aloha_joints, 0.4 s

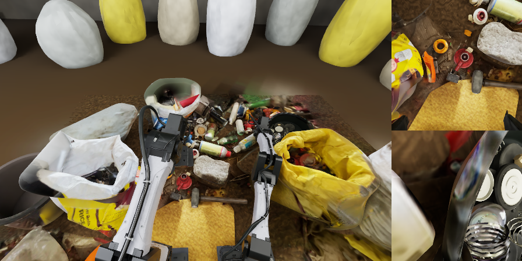R joints -17 161 146 -33 29 -39, 615 -449 41, 41 -64 -65, 1 -71 70, 12. L joints -15 78 98 -85 -6 -15, 274 114 312, 45 0 -89, 2 -100 1, 92. Camera -99 65 849, 70 -5 -71, -4 -100 3
[-0.268, 1.360, 1.715, -1.475, -0.107, -0.258, 1.00, -0.302, 2.816, 2.545, -0.571, 0.514, -0.688, 0.13]

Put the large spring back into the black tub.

[-0.268, 1.360, 1.715, -1.475, -0.107, -0.258, 1.00, -0.301, 2.759, 2.507, -0.530, 0.539, -0.711, 0.00]
